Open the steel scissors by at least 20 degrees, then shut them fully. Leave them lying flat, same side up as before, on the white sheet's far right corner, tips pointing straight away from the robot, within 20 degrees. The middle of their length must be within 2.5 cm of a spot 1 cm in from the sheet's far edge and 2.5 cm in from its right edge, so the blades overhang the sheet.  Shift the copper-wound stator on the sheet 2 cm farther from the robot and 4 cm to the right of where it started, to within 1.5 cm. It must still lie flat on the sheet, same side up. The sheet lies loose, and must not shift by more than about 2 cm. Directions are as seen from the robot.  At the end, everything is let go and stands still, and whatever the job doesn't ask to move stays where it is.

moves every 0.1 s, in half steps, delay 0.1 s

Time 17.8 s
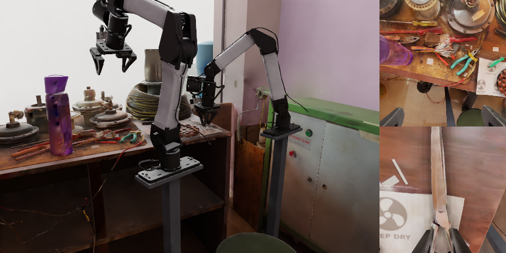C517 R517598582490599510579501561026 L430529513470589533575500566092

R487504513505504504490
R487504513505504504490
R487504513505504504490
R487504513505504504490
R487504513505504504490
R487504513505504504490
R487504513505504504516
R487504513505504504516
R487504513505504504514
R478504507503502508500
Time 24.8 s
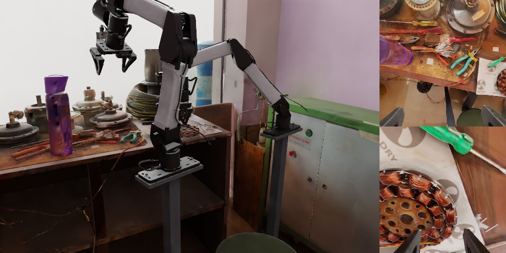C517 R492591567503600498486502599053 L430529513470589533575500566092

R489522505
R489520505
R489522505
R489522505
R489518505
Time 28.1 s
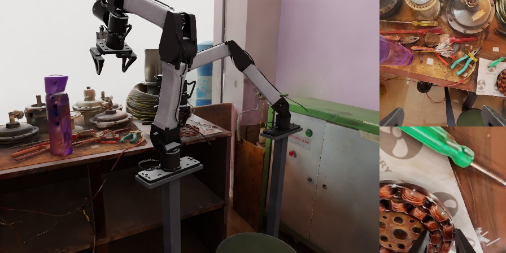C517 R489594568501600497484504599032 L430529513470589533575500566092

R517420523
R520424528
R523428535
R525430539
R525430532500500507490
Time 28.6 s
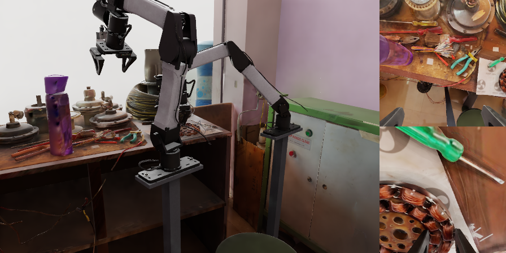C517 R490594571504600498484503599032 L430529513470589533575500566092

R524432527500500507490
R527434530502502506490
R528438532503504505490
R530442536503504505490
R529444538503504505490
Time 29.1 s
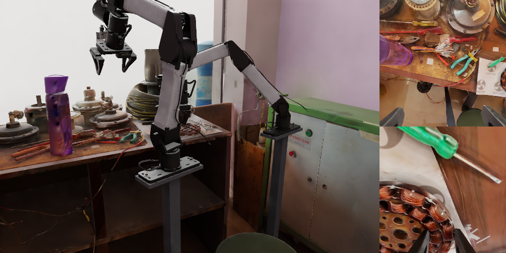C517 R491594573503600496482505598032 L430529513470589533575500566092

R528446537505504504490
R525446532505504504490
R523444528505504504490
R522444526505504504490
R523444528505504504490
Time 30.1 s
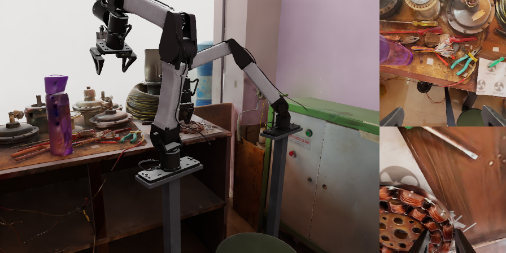C517 R495594580506600499486502599032 L430529513470589533575500566092

R489458479496496512490
R483468480493498512490
R484482482494498509490
R484494482493498507490
R485498484494498506490
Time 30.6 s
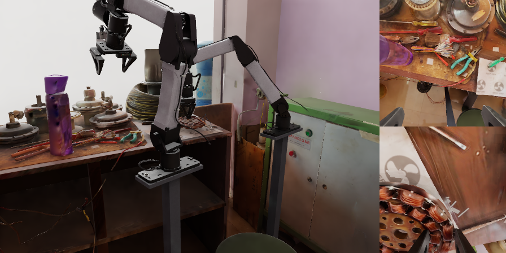C517 R496588580503600500485500599032 L430529513470589533575500566092

R484498486496498505490
R486498493
R486498497
R491500501
R495504503
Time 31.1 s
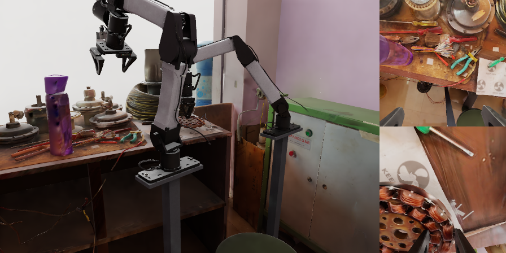C517 R495587578502600498484502599032 L430529513470589533575500566092

R495506503
R495504503
R495518503
R494532502
R495534503
R498542501
R506550501
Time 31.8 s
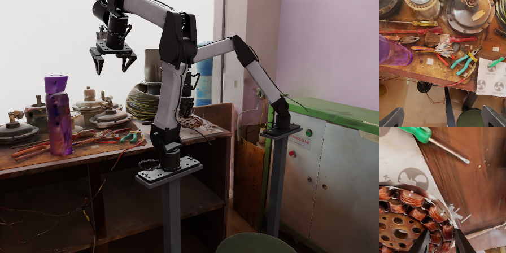C517 R493587578498600498484502599032 L430529513470589533575500566092

R508556502500502493490
R510554501499500491490
R510554501499500491490
R510556501500500493490
R512562500499502491490
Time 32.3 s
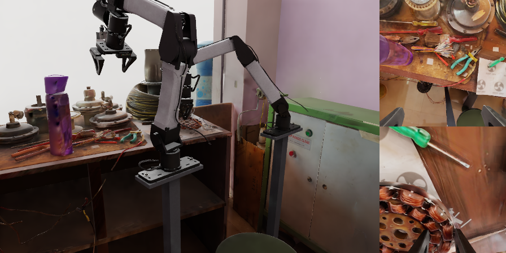C517 R492589578497600498484501599032 L430529513470589533575500566092

R514562500499502491490
R513554501499502491490
R510550501499502491490
R510546501499502491490
R510546501499502491490
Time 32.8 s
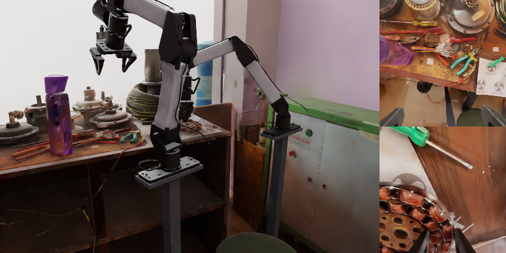C517 R492591578497600498484501599032 L430529513470589533575500566092

R512546500499502491490
R513546501499502491490
R513542501498502489490
R510534501499502491490
R510528501499500491490
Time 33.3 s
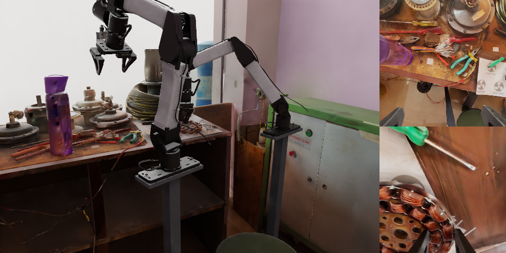C517 R493593578497600498484502599032 L430529513470589533575500566092

R511526502500500493490
R511524502502500492490
R511520502503500493490
R511518502505500492490
R511518502505500492490
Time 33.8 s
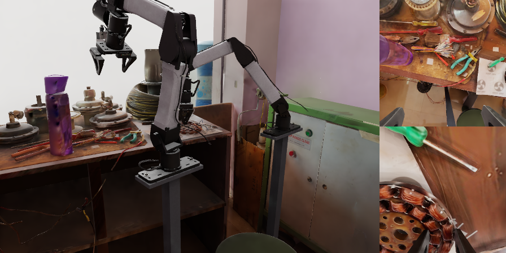C517 R492594578497600496485503599032 L430529513470589533575500566092

R511518502503500493490
R506506501503500493517
R500496500503500493517
R500492500503500493516
R503488501503500493500
R503472501
R503454501
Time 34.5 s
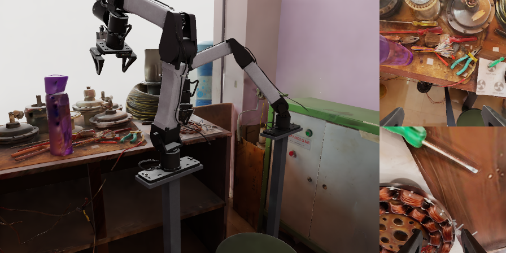C517 R492594578500600496485504599048 L430529513470589533575500566092

R509422504
R520398506
R539386513
R555374522
R562358529505500504500
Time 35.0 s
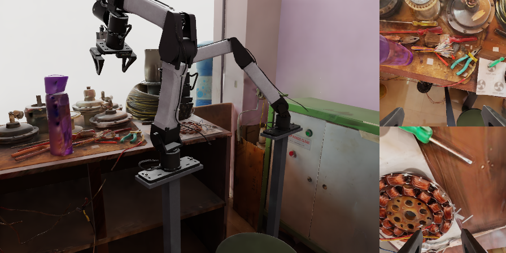C517 R494586578503600495485505599048 L430529513470589533575500566092

R562344534505498508500
R546370535506500510500
R533408526505500508500
R525442517505498504500
R518456513505498504500
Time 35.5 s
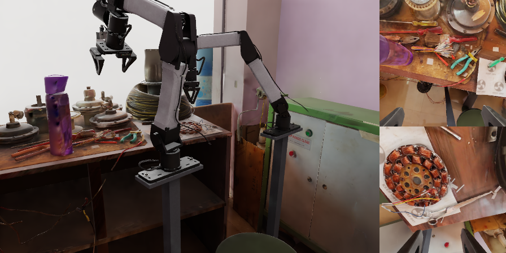C517 R500571581503600495485505599048 L430529513470589533575500566092

R513456513506500506500
R510456515505500508500
R507458515505500508500
R504464514505500508500
R502478511506500506500
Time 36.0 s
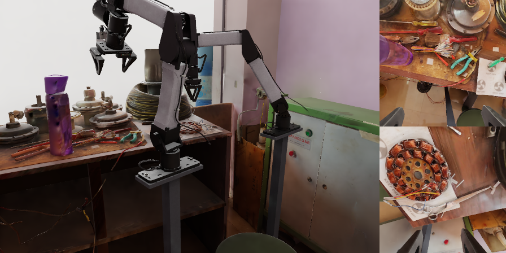C517 R502567581502600495484505599048 L430529513470589533575500566092

R502494506
R499506503
R499508503
R500508500
R499508498
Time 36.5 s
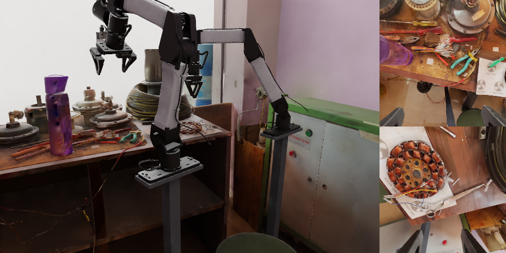C517 R502564582500600497484503599048 L430529513470589533575500566092

R499508498
R499508498
R499508498
R499506498
R499506498
R499506498
R500506500
R500506500
R498506501
R497504499
R497504499
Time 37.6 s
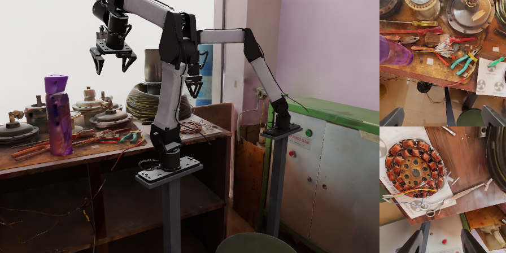C517 R503565582501600498484502599048 L430529513470589533575500566092

R497504499
hold
hold
hold
hold
hold
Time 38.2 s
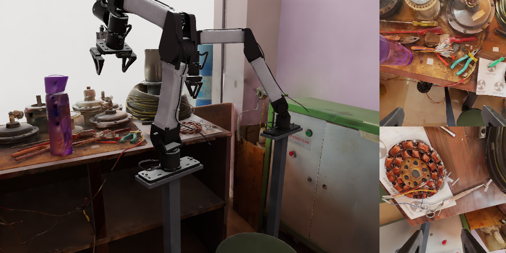C517 R503565582500600498484502599048 L430529513470589533575500566092

hold
hold
hold
hold
hold
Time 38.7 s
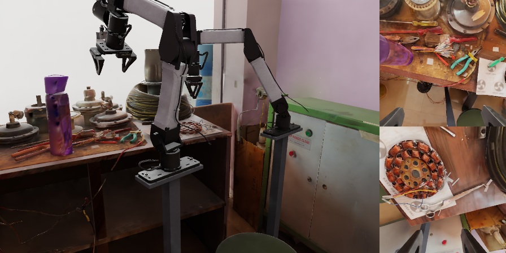C517 R502565582500600498484502599048 L430529513470589533575500566092

done
